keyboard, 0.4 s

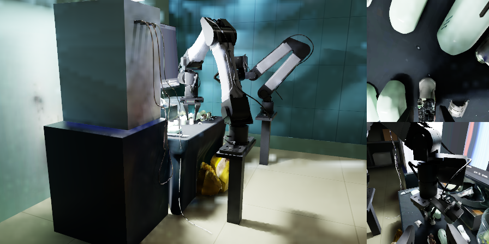R 171 74 1388, -70 1 -72, -72 2 70, 36. L 36 242 1243, 0 100 -1, 100 0 2, 29. Camera 270, 0 21 98, 100 0 0

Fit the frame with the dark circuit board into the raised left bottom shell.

L> x1
